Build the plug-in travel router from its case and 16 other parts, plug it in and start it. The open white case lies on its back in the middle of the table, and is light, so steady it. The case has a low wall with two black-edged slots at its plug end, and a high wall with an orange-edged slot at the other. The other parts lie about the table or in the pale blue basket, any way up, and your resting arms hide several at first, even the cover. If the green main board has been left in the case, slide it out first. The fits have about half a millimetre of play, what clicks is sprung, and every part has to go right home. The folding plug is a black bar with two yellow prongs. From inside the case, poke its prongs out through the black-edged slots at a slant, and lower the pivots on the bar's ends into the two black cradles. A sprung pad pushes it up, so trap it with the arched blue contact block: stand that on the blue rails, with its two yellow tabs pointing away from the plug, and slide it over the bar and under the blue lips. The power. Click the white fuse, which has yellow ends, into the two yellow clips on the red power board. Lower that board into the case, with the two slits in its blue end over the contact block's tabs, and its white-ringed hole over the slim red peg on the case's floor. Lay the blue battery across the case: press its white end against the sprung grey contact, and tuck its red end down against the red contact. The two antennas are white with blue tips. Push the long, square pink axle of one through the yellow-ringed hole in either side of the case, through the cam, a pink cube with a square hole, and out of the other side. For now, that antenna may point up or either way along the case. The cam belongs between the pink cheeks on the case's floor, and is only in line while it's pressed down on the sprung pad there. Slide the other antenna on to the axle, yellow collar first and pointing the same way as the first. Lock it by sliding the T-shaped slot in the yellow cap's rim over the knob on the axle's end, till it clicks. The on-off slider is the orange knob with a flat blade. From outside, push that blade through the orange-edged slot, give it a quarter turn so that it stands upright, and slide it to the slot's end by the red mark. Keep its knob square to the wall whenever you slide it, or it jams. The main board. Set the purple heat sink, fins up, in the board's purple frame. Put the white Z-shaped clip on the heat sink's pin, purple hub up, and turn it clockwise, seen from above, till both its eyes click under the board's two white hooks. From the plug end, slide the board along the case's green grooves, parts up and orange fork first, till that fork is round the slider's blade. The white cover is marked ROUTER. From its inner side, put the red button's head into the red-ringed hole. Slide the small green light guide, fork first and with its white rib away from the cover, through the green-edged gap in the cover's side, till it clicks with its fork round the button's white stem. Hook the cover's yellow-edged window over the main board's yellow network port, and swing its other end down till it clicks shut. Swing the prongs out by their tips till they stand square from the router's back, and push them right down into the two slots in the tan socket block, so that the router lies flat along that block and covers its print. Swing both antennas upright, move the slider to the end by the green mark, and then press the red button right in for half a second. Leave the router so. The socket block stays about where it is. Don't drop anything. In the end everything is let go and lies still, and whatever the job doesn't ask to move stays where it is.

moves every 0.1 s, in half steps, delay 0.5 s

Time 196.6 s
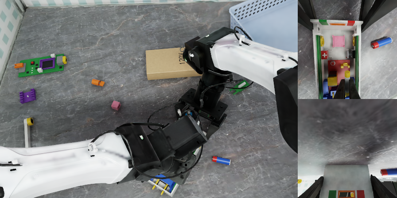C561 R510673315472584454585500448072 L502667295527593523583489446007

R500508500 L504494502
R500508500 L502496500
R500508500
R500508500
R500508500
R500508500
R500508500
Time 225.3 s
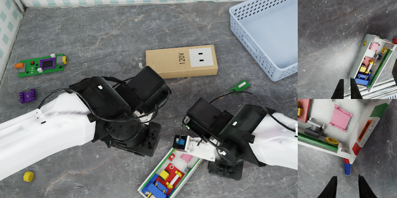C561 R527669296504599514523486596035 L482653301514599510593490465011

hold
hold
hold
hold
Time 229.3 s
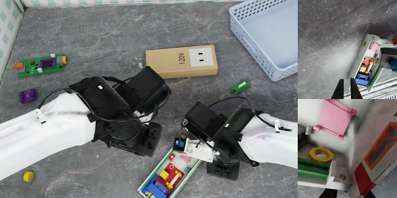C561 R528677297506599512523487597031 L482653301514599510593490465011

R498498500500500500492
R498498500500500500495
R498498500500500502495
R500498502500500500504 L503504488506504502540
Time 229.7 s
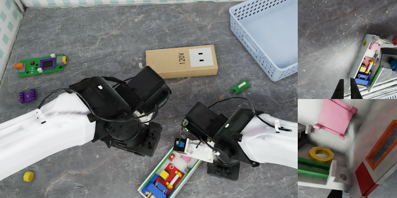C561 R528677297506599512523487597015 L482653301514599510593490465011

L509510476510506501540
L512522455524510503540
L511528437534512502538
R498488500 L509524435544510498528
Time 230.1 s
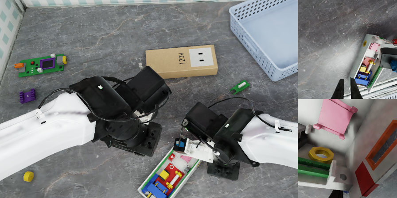C561 R528677297506599512523487597013 L482653301514599510593490465011

R498478500 L511518445551508489510
R486456505500502506500 L508514454553504481500
R472434509503506512500 L506512458555502473500
R451422517505514524500 L506506472548498469500
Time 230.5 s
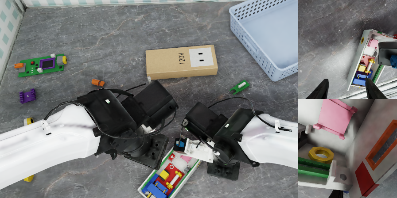C561 R528677297506599512523487597013 L484656295512598514591495458068

R437422517506522530500 L507502484542496466500
R445440511501522528500 L510496497532492470500
R434452510498524532500 L511500511523492475500
R424458510498526536500 L513504521517490479500
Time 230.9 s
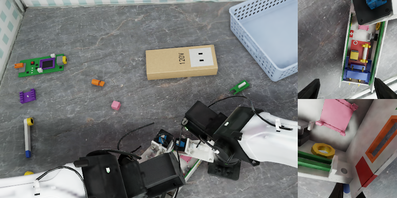C561 R528675297507599511523488597013 L484662281516593532584504446087

R430464510498522534500 L509506520513492483500
R427474512498522536500 L507506518509494489500
R429486514498520534500 L505506516508496494500
R427490516500520534500 L501508514506496496500
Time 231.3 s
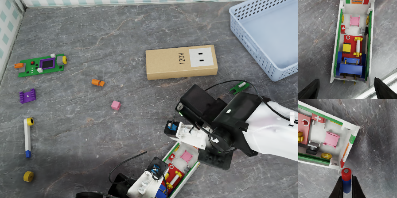C561 R520665301497599515532487594013 L484664275528584547582504443087

R435492516499516528500 L497508512506496498500
R443500515499512526500 L493506510
R451504513499510522500 L493504510
R455508512501508520500 L491504511
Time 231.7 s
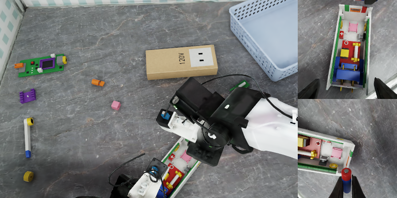C561 R513661302486598515542493590013 L487665277532580551583501445087

R460512508501506518500 L491504511
R466512506499506514500 L490504509
R474518501499504512500 L496500504
R480522499498502508500
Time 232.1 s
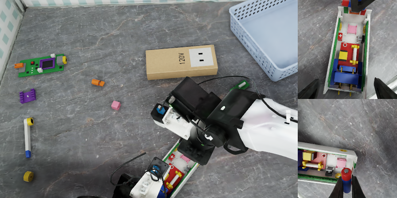C561 R507662303478596515549498587013 L488666277534579551584500446087

R482522499498502508500
R484516499498502508500
R484510499498502508500
R484506499498500506500
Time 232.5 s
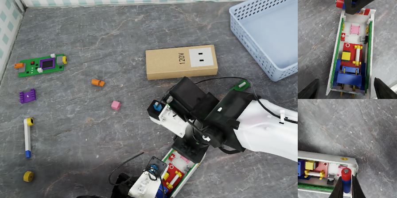C561 R504663305473595516552500586013 L486666278532578553585501447087

R484506499498500506500
R486506499498500506500
R486504499
R492502498
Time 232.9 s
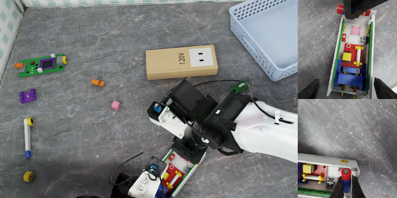C561 R503665305473595516552500585013 L486666279532578554585501447087

R496502498
hold
hold
hold
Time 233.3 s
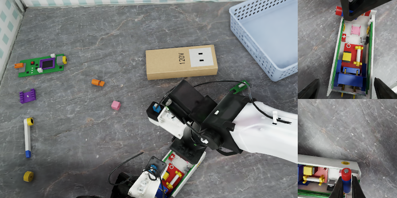C561 R502665305471594516552501585013 L486666279532578554585501447087

L497500490500504500500
L493500482500508500500
L484500471500516500500
L476502461500522500500
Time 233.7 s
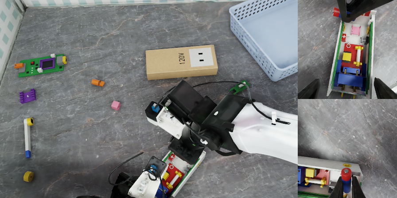C561 R501665305470594516552502585013 L486666279532578554585501447087

L476504465500520502500
L479506473500516504500
L489512491500508504500
L494518500500504506500
L503524510
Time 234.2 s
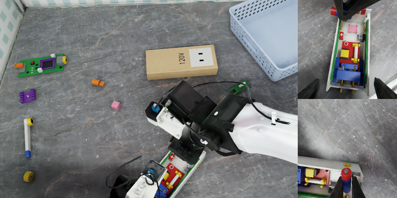C561 R501666305470594516552502585013 L486665276537577552582500443087

L511526511
L513526511
L516522505
L518518503
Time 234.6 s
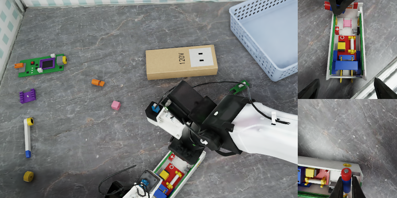C561 R501666305470594516552502585013 L483665272541576550577500437087

L516518503
L514518503
L512518501
L512516501
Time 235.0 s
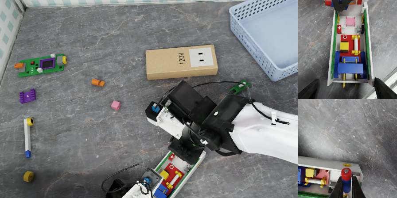C561 R501666305470594516552502585013 L483669274539577551578503437087

L510514499
L506510498
L504510496
L504510496
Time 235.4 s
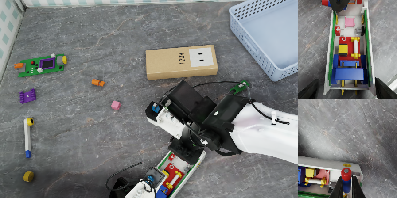C561 R501666305470594516552502585013 L485671276539576551577502437087

L504508496
L502508496
L502508496
L502504498
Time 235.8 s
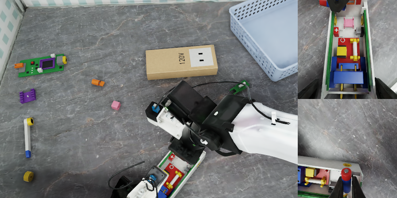C561 R501666305470594516552502585013 L486671276540576551577502436087

hold
hold
hold
L500500500500500500491
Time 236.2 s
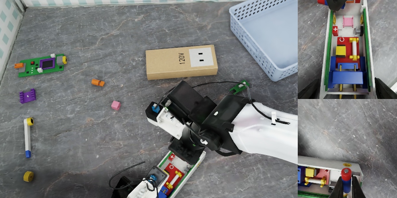C561 R501666305470594516552502585013 L486672276540577550577501436087

L500500500500500500491
L500500500500500500482
L500500500500500500482
L500500500500500500482
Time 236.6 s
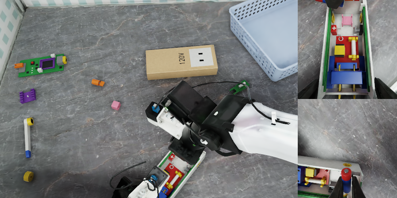C561 R501666305470594516552502585013 L486673276540577549577501436087

L500500500500500500482
L500500500500500500491
L500500500500500500491
L500500500500500500491
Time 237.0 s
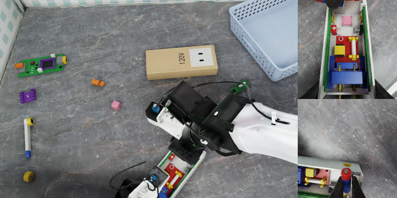C561 R501666305470594516552502585013 L486673276540577549577501436073

hold
L500502500
L500504500
L500506500
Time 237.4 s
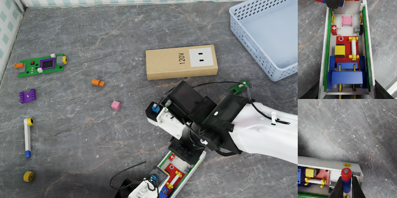C561 R501666305470594516552502585013 L486673276540577549577501436072

L498510500
L498510500
L498510500
L496510498
L494510498
L494510498
L494510498
L494510498
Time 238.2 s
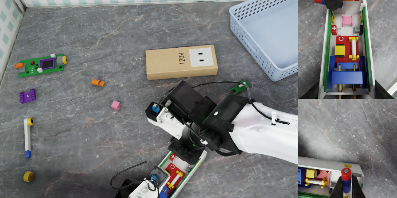C561 R501666305470594516552502585013 L487673276541577549576500436072

L494510498
L494510498
L494510498
L494510498
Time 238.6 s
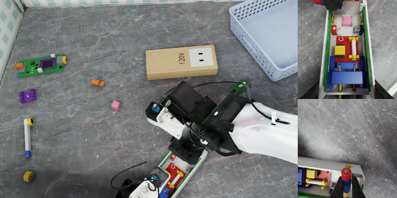C561 R501666305470594516552502585013 L487673276541576549576500435072

L494510498
L494510498
R500500496500502500500 L492510496
R500500492502504500500 L492510496
R501500484502508498500 L492510498
R501496480504514498500 L492510496
R499488480506518498500 L492510496
R501482480506520500500 L492510496
R501476482508522500500 L492510496
R505476486508522500500 L492510496
R506478492506518500500 L492510498
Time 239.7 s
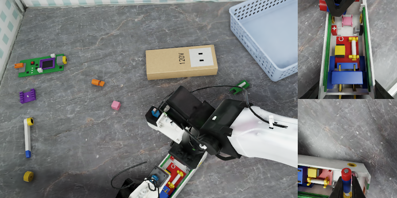C561 R502667302472595515553502585013 L487673276542576550576500435072

R506484498506514502500 L492510496
R506486500506512502500 L492510496
R504492500504510502500 L492510496
R498494504504508504500 L492510496
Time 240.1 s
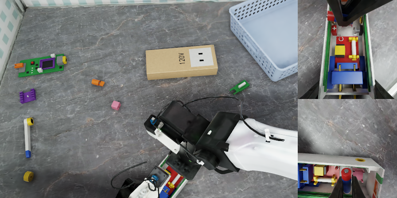C561 R501668297476596517558500582013 L487673276542576550576500435072

R498494508506506506500 L492510496
R496494508506504506500 L492510496
R496494508506504506500 L492510496
R493488510506504506500 L492510496
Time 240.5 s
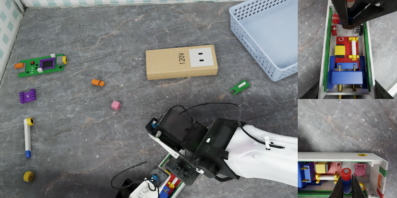C561 R502669295479596519562498579013 L487673276542576550576500435072

R493488510506504506500 L492510496
R493486510504504506500 L492510496
R492486508504502506500 L492510496
R492488508504502506500 L492510496
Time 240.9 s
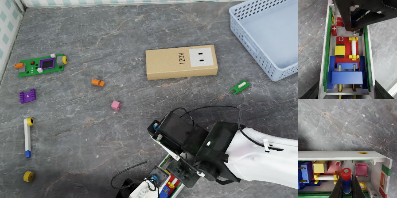C561 R503670295480596519563498578013 L487673276542576550576500435072

R492488508504502506500 L492510496
R494488508504502504500 L492510496
R496488506 L492510496
R498490504 L492510496
R498490504 L492510496
R498492504 L492510496
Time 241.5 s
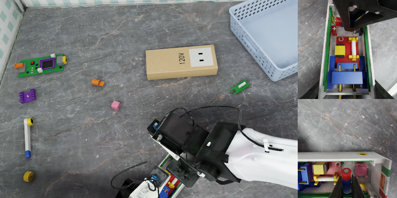C561 R503670295479596520563497577013 L487673276542576550576500435072

R498496502 L492510496
L492510496
L492510496
L492510496
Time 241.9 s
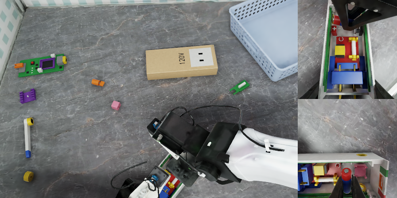C561 R503669295479595521564497577013 L487673276542576550576500435072

L492510496
L492510496
L492510496
R498498504 L492510496
R500498506500502502500 L492510496
R500498506 L492510496
R498500504 L492510496
R498502504 L492510496
R498504504 L492510496
R498504504 L492510496
R498504504 L492510496
R500504502 L492510496
R500504502 L492510496
R502504502 L492510496
R502504502 L492510496
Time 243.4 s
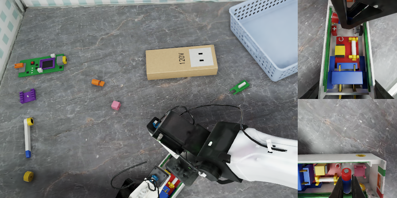C561 R502668296478595522564497577013 L487673276542576550576500436072

R502504500 L492510496
R500504498 L492510496
R500506496 L492510496
R500504496 L492510496
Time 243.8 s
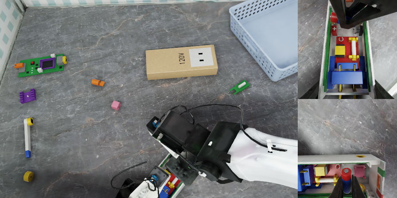C561 R502668296477595522564497577013 L487673276542576550576500436072

R500504496 L492510496
R502504496 L492510496
R502504496 L492510496
R502504498 L492510496
R502504498 L492510496
R502504498 L492510496
R502504498 L492510496
R502504498 L492510496
L492510496
L492510496
L492510496
L492510496
L492510496
L492510496
L492510496
L492510496
L492510496
L492510496
L492510496
R500502500 L492510496
R500504500 L492510496
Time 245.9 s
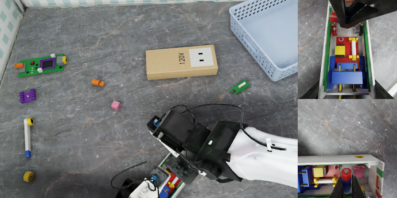C561 R502669297478595522565497576013 L487673276542576550576500436072

R498508500 L492510496
R496512502500500502500 L492510496
R494518502 L492510496
R494520504 L492510496
R492518500 L492510496
R494514498 L492510496
R500510494 L492510496
R506508494 L490510499
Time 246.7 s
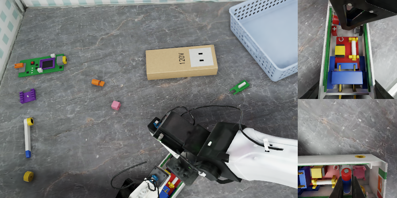C561 R503671296478595522565497576013 L487673276542576550576500436072

R509506489498498500500 L488510501498496504490
R511504489498498498500 L484512501498496506490
R515506485496498494500 L482512503500494506490
R517508485494498494500 L478512505500494508490
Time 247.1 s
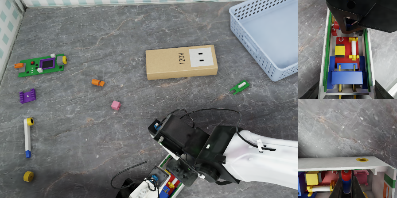C561 R502674297478595522565497576013 L487673276542576550576500435072

R519508483494498492500 L476514507500492508490
R521510481493498490500 L474514509503492510490
R521510481493498490500 L474514509503492510490
R521510481493498490500 L474514509503492510490
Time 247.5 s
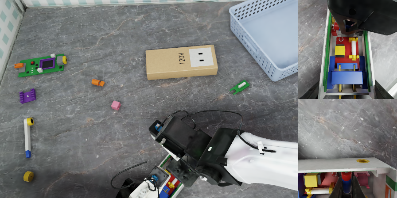C561 R502674297476594523565497576013 L487673276542576550576500435072

R521510481493498490500 L474514509503492510490
R521510481493498490500 L474514509503492510490
R521510481494498492500 L474514509503492510490
R521510483494498492500 L474514509503492510490
R519508483494498492500 L474514509503492510490
R513506487494498492500 L474514509503492510490
R512504491496500494500 L474514509503492510490
R512504491496500494500 L472514509503492510490
R512504491496500494500 L472514509503492510490
R512504491496500494500 L472514509503492510490
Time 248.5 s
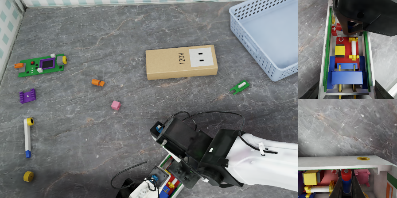C561 R503675296477595523565497576013 L487673276542576550576500435072

R510504491496500496500 L472514509503490510490
R508504494 L470514510501490510490
R508504494 L470514510501490510490
R508504494 L472514509501490510490
R508504494 L472514509500490508490
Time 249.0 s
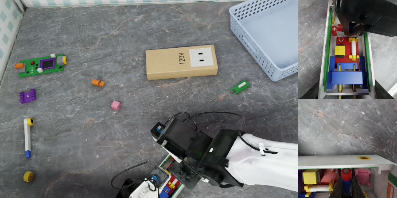C561 R504675295478595522565497576013 L487673276542576550576500435072

R508504494 L474512509502490508490
R508504494 L472512509502490508490
R508504494 L474512509502490508490
R508504494 L474512509500490508490
R508504494 L472512509500490508490
R508504494 L472512509500490508490
R506504494 L474512509500490508490
R506504494 L474512509500490508490
R506504494 L474512509500490508490
R508504496496500494500 L472512509500490508490
R510504497494500492500 L472512509500490508490
R510506497489500487500 L474512509500490508490
R508508498485500483500 L472512509500490508490
R506512500483500479500 L472512509502490508490
R506512500481500479500 L472512509502490508490
R506512498481500479500 L472512509502490508490
R506512498479500479500 L472512509502490508490
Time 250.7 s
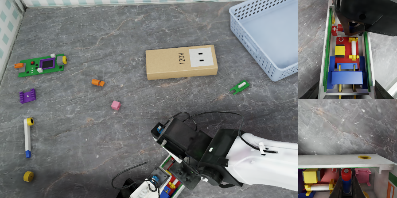C561 R504675295479596521564497576013 L488673276543576549576500435072

R504512498479500479500 L472512509502490508490
R506512498479500477500 L472512509502490508490
R506510498481500479500 L472512509502490508490
R506510498483500483500 L472512509502490508490
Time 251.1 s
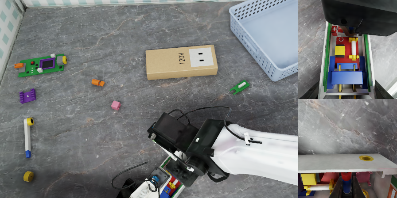C561 R504675295489598514564497577013 L488673276543576549576500435072

R506508498489500489500 L472512509503490510490
R504508498492500492500 L472512509503492510490
R504508500494498494500 L472512509503492510490
R506508500496500496500 L472512509503492510490
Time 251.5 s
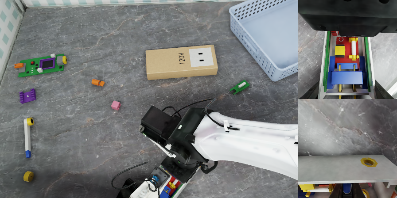C561 R504676294499600504564497577013 L488673276543576550576500435072

R506506500 L472512509503492510490
R504506500 L474512509503492510490
R504506498 L474512509503492510490
R504506498 L472512509503492510490
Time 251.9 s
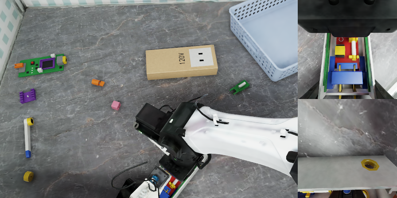C561 R505676294504600500564497577013 L488673276543576550576500435072

R504506498 L472512509503492510490
R504506498 L474512509503492510490
R504506498 L474512509503492510490
R504506498 L472512509503492510490
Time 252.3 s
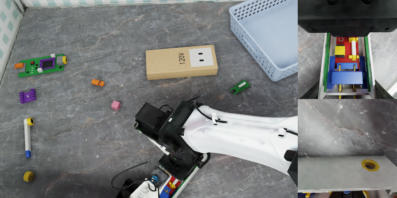C561 R505677294504600499564498577013 L488673276543576550576500435072

R504506498 L474512507503492510490
R504506498 L476512505501494510490
R504506498 L478512503500494508490
R504506498 L484510499500496506490
R504506498 L488508497498498506490
R504506498 L490508495498500504490
R504506498 L494508492
R504506498 L494508492
R504504498 L494508494
R502504500 L492508494
R502502500 L494508494
R500502500500500500500 L494508492
L494508492
R500502500500500502514 L492508494
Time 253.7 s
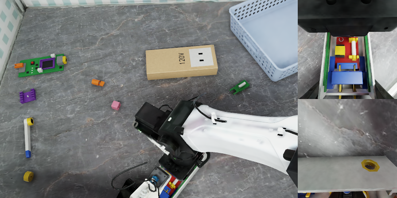C561 R505677295505600499564498577013 L488673276543575550576500435072

L494508494
L494508492
R500500502502500502496 L492508492
R498492502 L494508492
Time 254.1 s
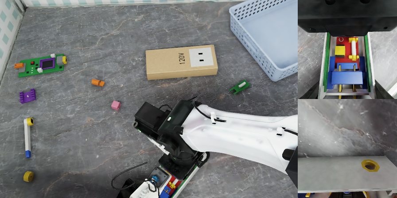C561 R505677295505600499564498577013 L488673276543575550576500435072

R498484502 L494508492
R498474500 L494508492
R498466500 L494508494
R496458500 L492508494
